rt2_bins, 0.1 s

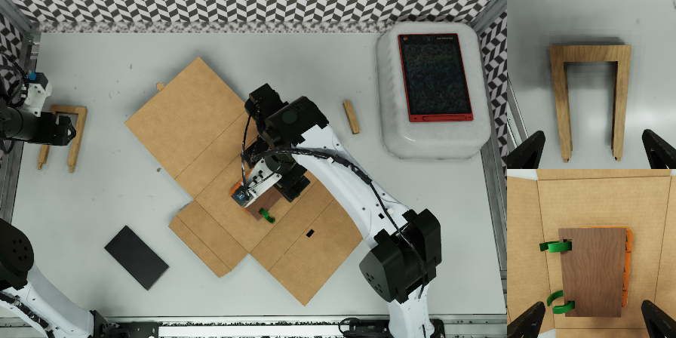R 326 -34 85, -18 17 -97, 70 71 -1, 91. L 449 455 58, 22 -3 -97, -11 -99 1, 89. Camera 155 7 851, 25 -1 -97, -1 -100 1

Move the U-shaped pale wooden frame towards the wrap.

0 128 128 128 128 128 128 0 129 128 127 128 128 128 6
